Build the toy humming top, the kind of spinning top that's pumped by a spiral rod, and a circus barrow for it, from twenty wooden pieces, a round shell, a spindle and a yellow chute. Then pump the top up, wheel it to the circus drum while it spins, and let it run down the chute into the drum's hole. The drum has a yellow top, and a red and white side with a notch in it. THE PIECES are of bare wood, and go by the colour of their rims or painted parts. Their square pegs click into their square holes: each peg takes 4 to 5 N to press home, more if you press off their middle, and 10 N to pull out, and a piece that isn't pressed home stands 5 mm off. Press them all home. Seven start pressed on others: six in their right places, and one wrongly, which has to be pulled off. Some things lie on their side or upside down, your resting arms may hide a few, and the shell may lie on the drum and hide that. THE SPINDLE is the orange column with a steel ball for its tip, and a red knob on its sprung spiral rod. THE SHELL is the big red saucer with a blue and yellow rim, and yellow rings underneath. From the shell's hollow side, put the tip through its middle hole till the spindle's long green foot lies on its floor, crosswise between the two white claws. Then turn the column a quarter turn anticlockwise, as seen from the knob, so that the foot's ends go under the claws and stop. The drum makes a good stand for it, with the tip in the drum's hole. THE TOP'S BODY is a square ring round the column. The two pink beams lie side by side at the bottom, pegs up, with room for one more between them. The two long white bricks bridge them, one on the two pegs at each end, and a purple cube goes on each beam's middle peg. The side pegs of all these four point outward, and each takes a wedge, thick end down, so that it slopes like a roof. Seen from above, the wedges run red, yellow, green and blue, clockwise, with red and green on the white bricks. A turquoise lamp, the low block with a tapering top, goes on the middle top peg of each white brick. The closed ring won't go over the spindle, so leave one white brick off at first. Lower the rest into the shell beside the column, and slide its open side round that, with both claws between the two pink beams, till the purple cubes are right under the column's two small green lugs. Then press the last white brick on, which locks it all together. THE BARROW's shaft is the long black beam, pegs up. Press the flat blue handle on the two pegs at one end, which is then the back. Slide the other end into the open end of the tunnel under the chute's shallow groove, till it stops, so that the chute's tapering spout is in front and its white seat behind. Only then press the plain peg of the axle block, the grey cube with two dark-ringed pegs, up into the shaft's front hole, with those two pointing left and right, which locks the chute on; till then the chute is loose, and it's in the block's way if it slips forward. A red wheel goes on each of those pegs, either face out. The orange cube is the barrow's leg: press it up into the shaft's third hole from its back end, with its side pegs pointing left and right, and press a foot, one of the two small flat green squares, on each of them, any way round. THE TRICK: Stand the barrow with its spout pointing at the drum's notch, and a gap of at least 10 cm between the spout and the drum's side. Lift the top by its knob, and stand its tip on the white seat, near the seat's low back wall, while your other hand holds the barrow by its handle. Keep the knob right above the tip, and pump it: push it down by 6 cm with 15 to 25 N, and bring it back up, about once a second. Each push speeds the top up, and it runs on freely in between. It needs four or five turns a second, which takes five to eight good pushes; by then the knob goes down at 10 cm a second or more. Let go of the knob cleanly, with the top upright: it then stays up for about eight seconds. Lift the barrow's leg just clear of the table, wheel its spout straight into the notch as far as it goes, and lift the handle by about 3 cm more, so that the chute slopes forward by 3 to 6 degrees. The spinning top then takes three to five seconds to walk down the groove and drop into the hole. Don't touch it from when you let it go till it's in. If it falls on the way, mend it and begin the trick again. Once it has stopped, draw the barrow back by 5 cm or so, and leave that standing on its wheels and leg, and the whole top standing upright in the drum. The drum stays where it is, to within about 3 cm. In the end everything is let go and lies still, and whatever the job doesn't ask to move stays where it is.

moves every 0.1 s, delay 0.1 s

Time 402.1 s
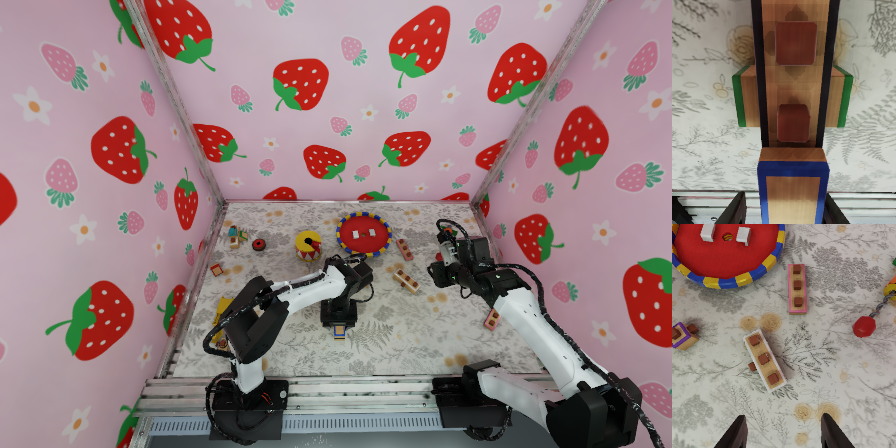C551 R576682355483577561596499528043 L503711319499598480600501500044

L502470507
L493472512501499499500
L485473517
L476477525502500498513
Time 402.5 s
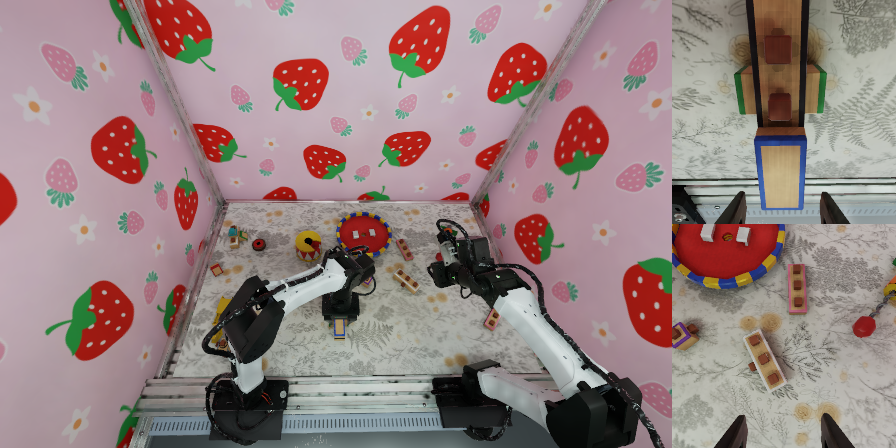C551 R576682355483577561596499528043 L504705322501598481600499500044

L470481530503502497513
L468484531504503496507
L466487531505505496500
L466488530506505496500
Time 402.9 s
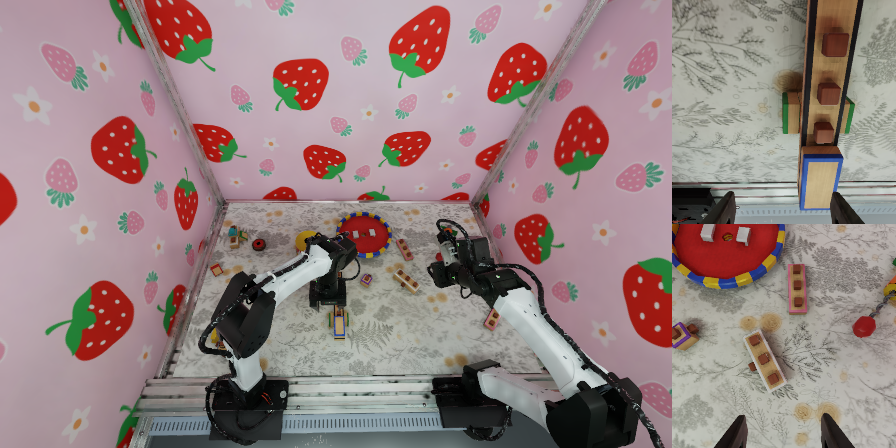C551 R576682355483577561596499528043 L495702331503598481600497502056

L465490529507506497500
L462492527507506497500
L461494525507506498500
L459496524507506498500
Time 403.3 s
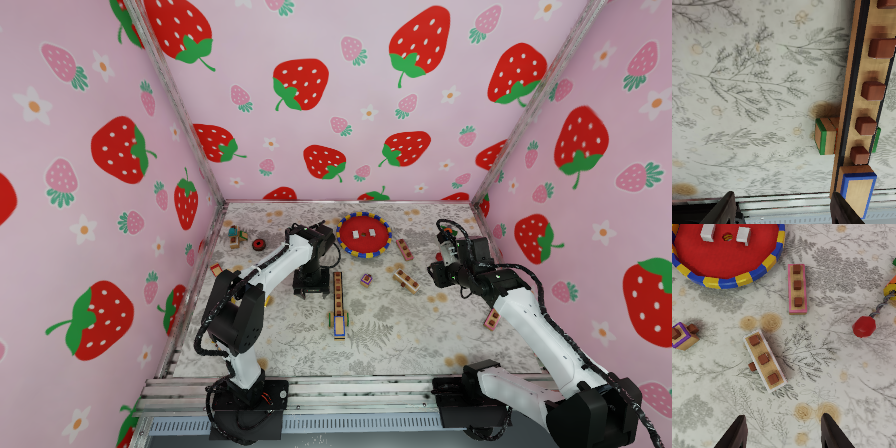C551 R576682355483577561596499528043 L483701340506598484600494500056

L459498521507506499500
L458499519508506499500
L458499518508506499500
L456499516508506500500
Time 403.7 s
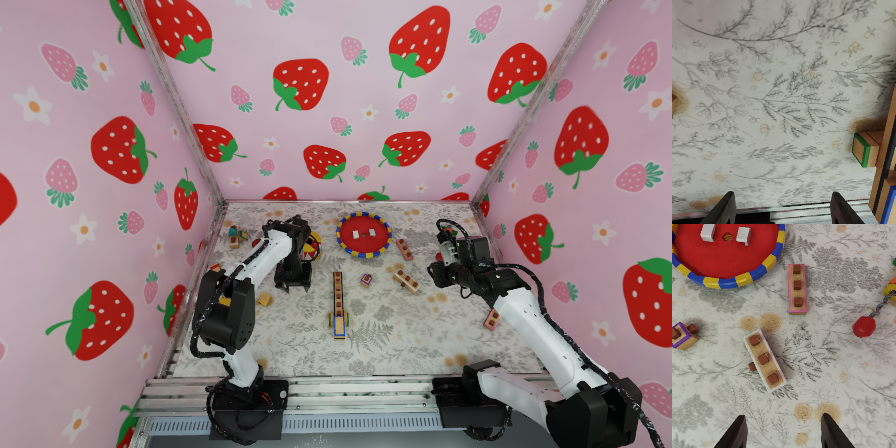C551 R576682355483577561596499528043 L468702345507599486600492498056

L456500516509506500500
L456500514508506501500
L455500511508506501500
L454500510508506501500
